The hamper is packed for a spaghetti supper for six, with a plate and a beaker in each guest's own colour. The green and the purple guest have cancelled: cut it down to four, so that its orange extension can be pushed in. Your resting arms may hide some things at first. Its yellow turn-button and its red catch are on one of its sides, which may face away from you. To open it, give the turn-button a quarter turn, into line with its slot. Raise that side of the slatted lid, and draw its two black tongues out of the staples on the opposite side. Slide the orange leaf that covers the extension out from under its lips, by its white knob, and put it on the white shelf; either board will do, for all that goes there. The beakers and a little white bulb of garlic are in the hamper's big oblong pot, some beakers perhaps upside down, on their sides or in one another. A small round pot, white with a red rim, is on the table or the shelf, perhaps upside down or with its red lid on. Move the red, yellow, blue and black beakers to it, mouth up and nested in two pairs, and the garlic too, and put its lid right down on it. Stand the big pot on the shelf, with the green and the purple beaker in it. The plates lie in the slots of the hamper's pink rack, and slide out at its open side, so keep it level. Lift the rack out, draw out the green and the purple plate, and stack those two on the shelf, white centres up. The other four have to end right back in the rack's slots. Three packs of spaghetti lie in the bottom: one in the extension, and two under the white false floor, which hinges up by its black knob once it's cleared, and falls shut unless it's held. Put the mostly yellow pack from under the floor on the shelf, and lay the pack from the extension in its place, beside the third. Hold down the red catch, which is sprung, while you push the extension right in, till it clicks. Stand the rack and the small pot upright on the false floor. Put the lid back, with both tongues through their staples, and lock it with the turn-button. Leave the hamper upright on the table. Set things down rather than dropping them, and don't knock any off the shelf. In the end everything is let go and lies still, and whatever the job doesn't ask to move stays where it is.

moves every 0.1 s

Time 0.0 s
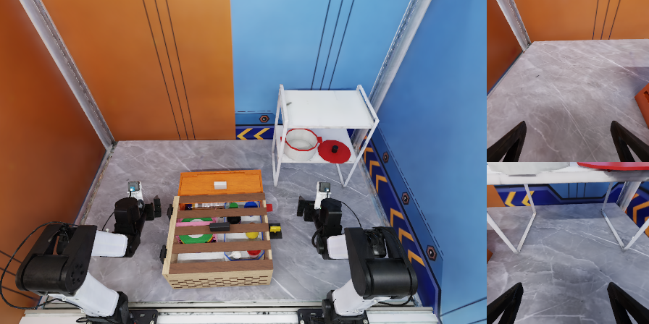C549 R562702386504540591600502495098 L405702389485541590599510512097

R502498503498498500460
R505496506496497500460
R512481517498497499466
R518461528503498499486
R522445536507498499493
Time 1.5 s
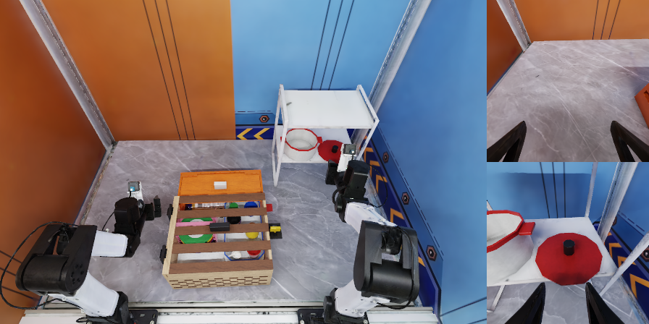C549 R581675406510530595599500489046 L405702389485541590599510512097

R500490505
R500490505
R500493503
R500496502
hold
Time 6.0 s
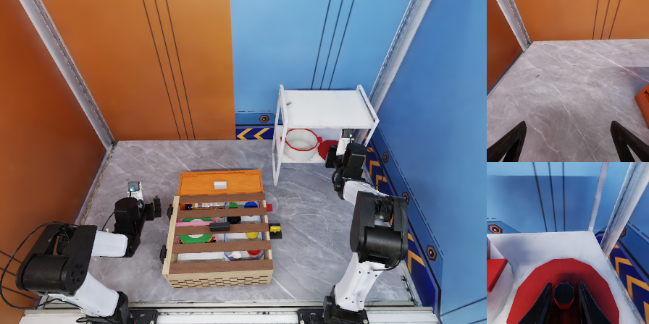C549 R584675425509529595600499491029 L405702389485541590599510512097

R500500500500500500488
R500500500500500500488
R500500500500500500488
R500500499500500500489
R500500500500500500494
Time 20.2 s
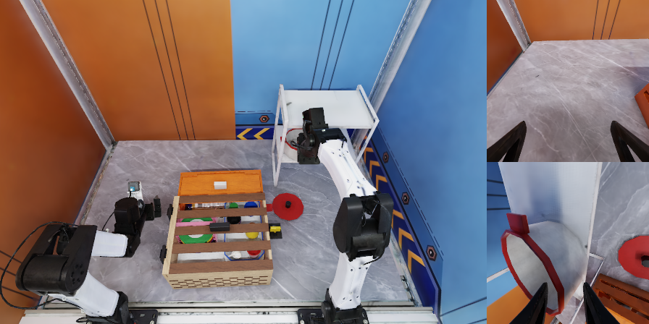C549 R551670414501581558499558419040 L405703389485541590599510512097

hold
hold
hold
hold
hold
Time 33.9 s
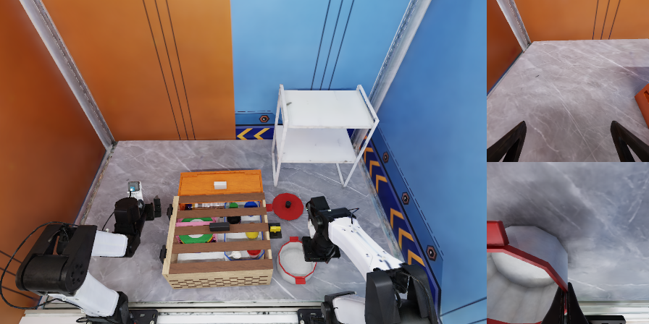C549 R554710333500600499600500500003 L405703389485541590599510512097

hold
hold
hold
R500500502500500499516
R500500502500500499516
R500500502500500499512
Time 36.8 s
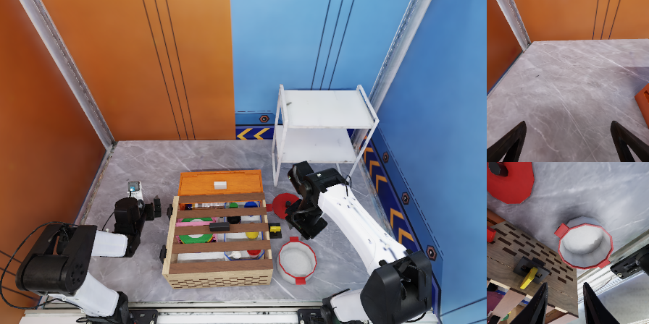C549 R537682342490599499564506424040 L405703389485541590599510512097

R483485504491528505500
R483485504491528505500
R482486506492527506500
R483487507492526506500
R488490504494519504500
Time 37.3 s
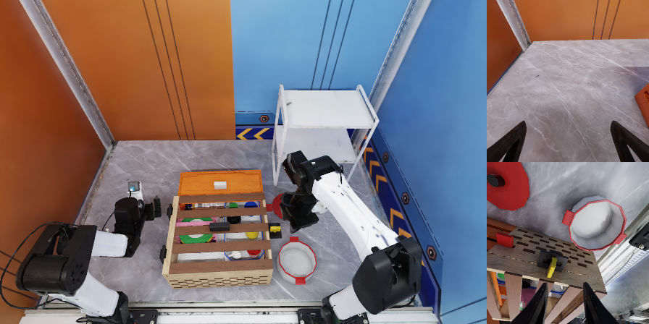C549 R530677346482598496535502406040 L405703389485541590599510512097

R488491505495517504500
R489492505496516503500
R491492505496513503500
R491492505496513503500
R492492504496514503500
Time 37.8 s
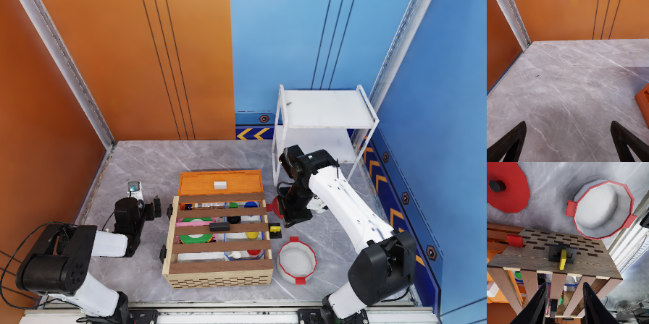C549 R527675349479598496520500402040 L405703389485541590599510512097

R492492504496514503500
R492492503495514503500
R492494503496510502500
R493495502497507502500
R495496500497505502500
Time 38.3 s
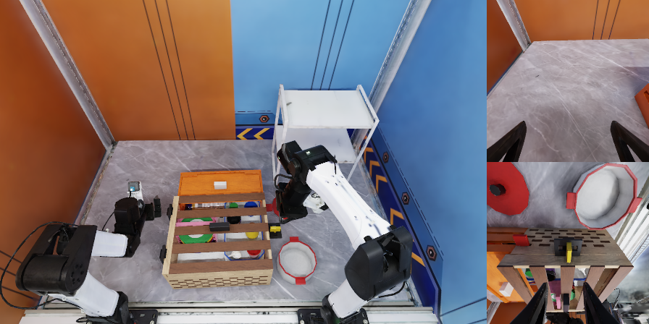C549 R525673351477597496506498400040 L405703389485541590599510512097

R497497499498503501500
R498497499
R499498499
R499498499
R499498499
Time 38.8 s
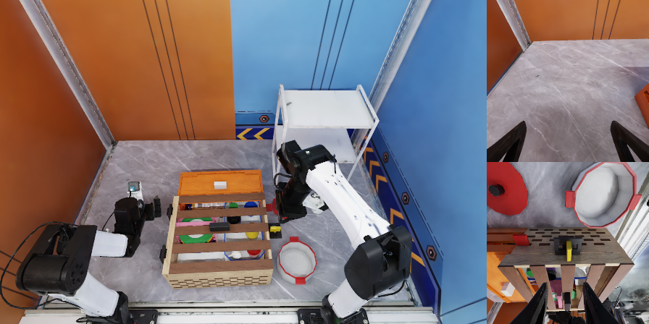C549 R524672351476597496505497400040 L405703389485541590599510512097

R499498499
R499499499
hold
hold
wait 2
R496508505503501501500
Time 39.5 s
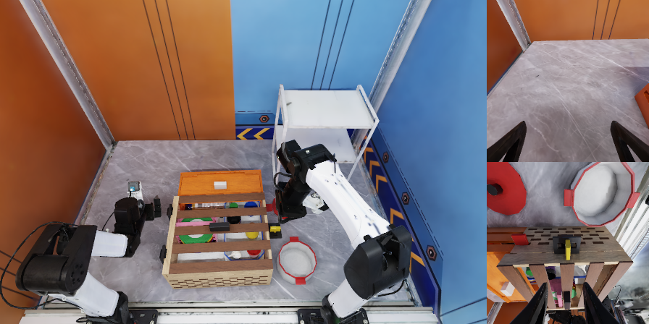C549 R524672351476597495504496400040 L405703389485541590599510512097

R493516510505502503500
R492524508504502502500
R494526504504502502500
R494521502504501502500
R496518502504501502500
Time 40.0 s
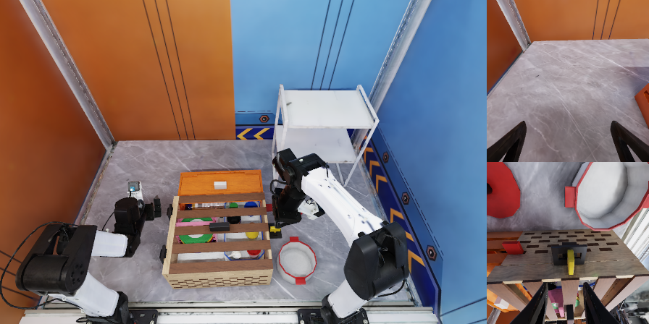C549 R522681352475597495502496400040 L405703389485541590599510512097

R496515502504500502500
R497514501504500501500
R497513500504500501500
R498511500504500501500
R499507501504500501500
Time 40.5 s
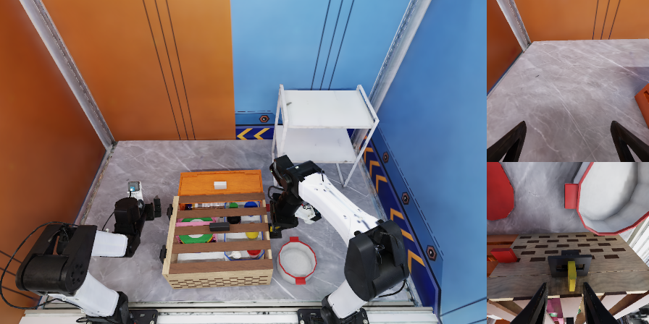C549 R521687351475597495502496400040 L405703389485541590599510512097

R500506500503500501500
R500506499
R501506498
R501505496501500500500
R502505494500500500500
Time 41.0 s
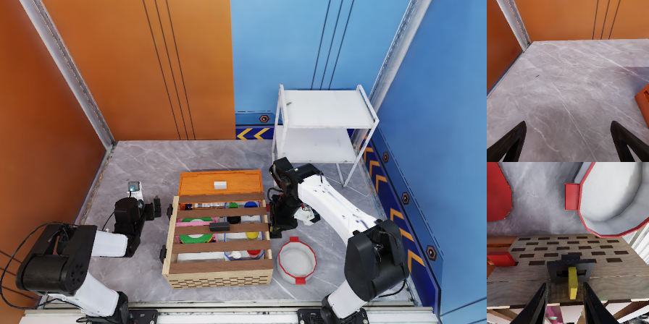C549 R521689351475597496502496400040 L405703389485541590599510512097

R502505493
R502505494
R501502496
R501501497
R501501497
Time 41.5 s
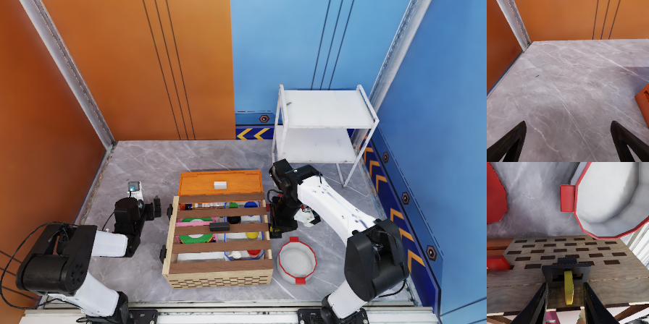C549 R521690350475597494502495400040 L405703389485541590599510512097

R501501497
hold
hold
hold
R500501500500500499495
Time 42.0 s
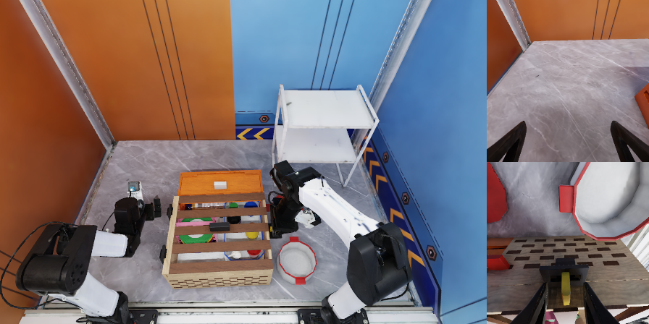C549 R521690349475597496502496400040 L405703389485541590599510512097

R500500500500500499495
R501500500500500499492
R501500501500500499492
R502500501500500499492
R502500501500500499492
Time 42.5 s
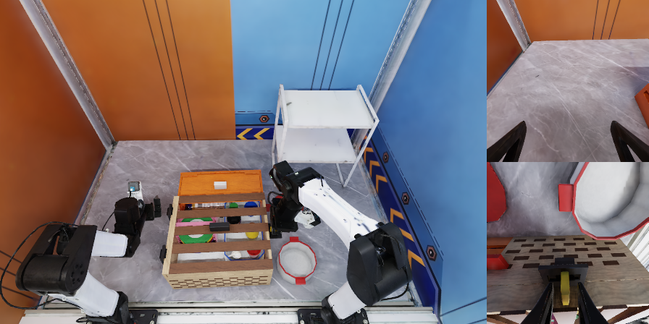C549 R521690349475597496503496400026 L405703389485541590599510512097

R502500501500500499492
R502500501500500499492
R501500501500500499492
R501500501500500500492
R501500501500500500494
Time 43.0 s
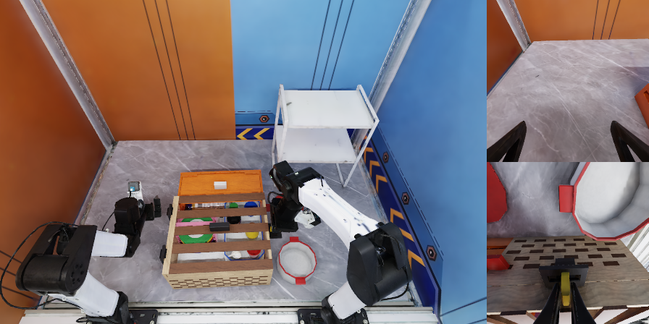C549 R521690349475597496503497400011 L405703389485541590599510512097

R501500500500500500495
R500500500499500500495
R500500499499500500495
R500500499499500500495
R500500499499500500495
R500499499499500500506
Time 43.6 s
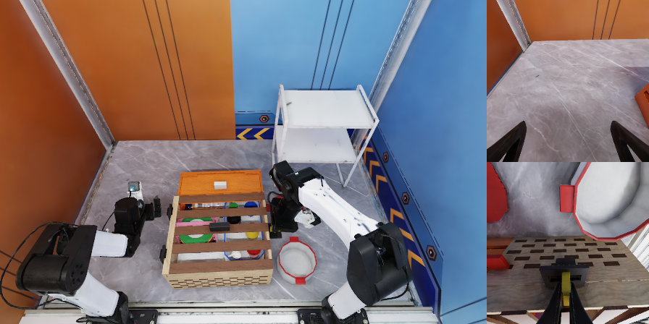C549 R521690350475597496503497400008 L405703389485541590599510512097

hold
hold
hold
R500500499504482501500
R500500499509464501500
R500500499513449502500
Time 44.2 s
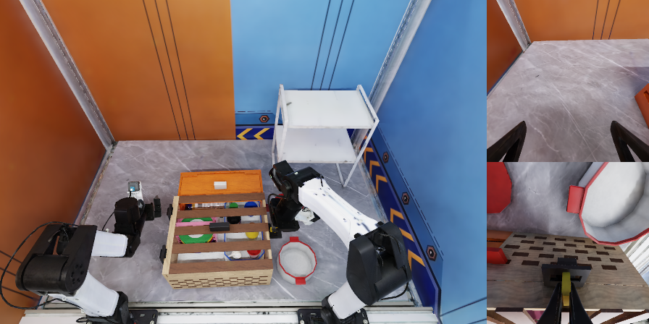C549 R521690349475597496514499401008 L405703389485541590599510512097

R499500500515441503500
R500500500517437503500
R500499500518434504500
R499500500519433504500
R499500501519432504506
